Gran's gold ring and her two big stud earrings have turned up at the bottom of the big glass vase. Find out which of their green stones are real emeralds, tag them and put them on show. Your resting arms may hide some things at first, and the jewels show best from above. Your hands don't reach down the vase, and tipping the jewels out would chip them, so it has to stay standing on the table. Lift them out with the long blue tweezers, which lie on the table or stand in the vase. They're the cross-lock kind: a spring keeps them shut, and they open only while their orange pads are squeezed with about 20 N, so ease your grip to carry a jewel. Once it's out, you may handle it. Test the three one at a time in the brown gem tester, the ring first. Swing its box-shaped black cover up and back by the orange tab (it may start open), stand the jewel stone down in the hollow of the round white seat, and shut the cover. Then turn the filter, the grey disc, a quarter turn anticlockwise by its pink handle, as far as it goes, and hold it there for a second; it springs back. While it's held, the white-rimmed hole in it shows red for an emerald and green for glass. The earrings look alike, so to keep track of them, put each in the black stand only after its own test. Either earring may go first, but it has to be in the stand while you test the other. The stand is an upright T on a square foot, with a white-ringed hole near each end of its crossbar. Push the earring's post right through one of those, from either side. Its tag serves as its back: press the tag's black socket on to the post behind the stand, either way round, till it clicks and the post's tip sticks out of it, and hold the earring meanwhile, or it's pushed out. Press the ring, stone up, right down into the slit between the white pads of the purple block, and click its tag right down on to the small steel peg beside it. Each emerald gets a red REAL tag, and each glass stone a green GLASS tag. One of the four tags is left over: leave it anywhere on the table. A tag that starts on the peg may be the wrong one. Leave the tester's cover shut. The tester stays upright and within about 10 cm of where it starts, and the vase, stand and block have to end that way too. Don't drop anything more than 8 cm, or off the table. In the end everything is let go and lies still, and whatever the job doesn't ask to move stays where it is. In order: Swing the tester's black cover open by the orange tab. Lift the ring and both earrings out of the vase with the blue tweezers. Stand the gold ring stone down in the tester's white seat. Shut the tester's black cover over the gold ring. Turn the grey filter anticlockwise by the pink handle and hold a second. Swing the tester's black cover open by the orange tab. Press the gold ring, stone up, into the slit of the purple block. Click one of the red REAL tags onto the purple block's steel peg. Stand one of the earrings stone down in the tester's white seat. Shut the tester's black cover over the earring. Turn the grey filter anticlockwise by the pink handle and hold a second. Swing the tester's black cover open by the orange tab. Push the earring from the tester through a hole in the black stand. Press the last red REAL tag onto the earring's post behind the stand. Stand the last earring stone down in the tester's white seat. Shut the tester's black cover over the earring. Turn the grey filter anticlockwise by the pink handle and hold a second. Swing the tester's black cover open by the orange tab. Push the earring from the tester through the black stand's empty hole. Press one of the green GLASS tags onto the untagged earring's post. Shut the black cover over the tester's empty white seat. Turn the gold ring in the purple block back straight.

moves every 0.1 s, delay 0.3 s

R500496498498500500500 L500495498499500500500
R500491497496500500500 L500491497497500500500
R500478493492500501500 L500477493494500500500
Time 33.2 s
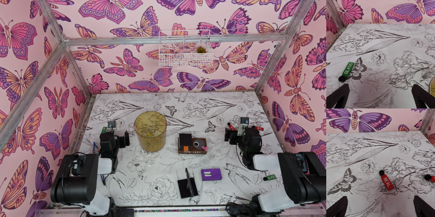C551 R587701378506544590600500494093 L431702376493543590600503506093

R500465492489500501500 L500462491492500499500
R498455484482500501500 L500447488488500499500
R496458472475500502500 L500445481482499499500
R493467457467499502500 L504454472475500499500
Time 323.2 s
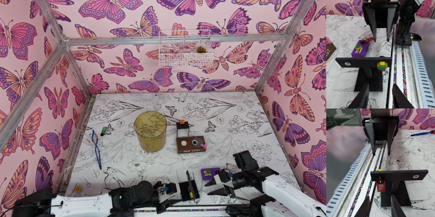C551 R536694300407533482482503598029 L509695295591539516518500402035

L482503517501491509493
L474505524502486514500
L469505528502483517500
L464506531502482520500
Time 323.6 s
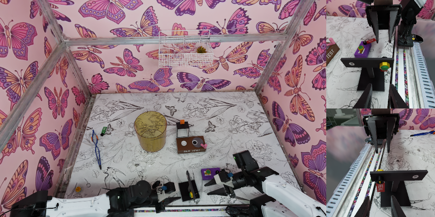C551 R536694300407533482482503598029 L507693297590539520521501402024

L460510532502480522500
L469512521501486518500
L466511517499487517500
L461509517498486517500
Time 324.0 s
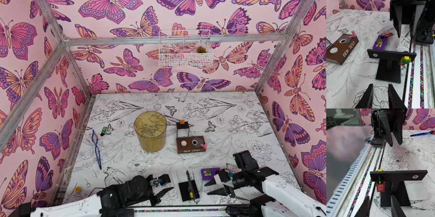C551 R536694300407533482482503598029 L499692306581546536537507407022

L466503516499487513500
L463501511498488511500
L459503508496488511500
L457504507494488511500
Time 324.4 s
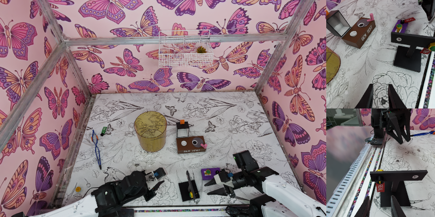C551 R536694300407533482482503598029 L489695313567557548550513414022

L455504503493488510500
L454504499492490509500
L452504496491490508500
L467504492491496506500
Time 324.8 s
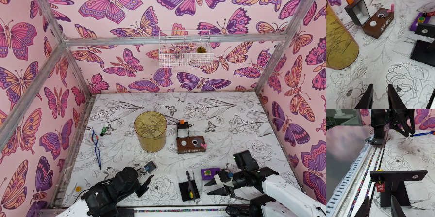C551 R536694300407533482482503598029 L478694318555562557562516423022

L470504489490498505500
L469504488490498504500
L461501491491495504500
L476499489493500503500
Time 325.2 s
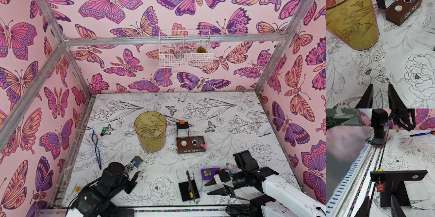C551 R536694300407533482482503598029 L463694320540567562574516434022

L481499488492503502500
L481500488491504501500
L468500492491497501500
L482498492494502500500
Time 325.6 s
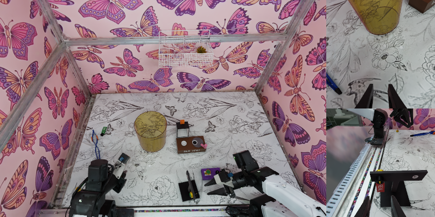C551 R536694300407533482482503598029 L449695321527573562582516445022

L486497493495505500500
L483495495495503500500
L470495497494496500500
L481495498496499499500
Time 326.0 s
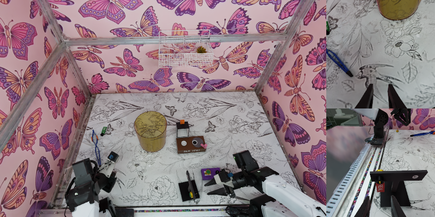C551 R536694300407533482482503598029 L437697320518579558587514454022

L481497496497499498500
L477498495497497498500
L468499495497493498500
L468502492498492497500
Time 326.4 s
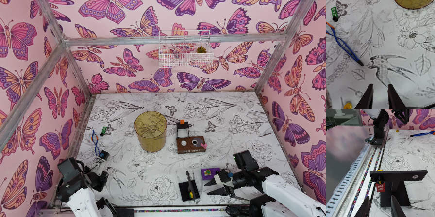C551 R536694300407533482482503598029 L426697319512584554591513460022

L468504491500492497500
L469505489501491496500
L471506488502491495500
L472507487504491495500
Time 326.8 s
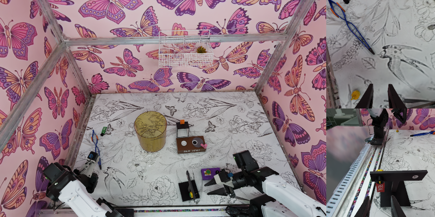C551 R536694300407533482482503598029 L414699316505587550595510472022

L475507488505492495500
L483503493505496497500
L487501496505497497500
L489500497505497496500
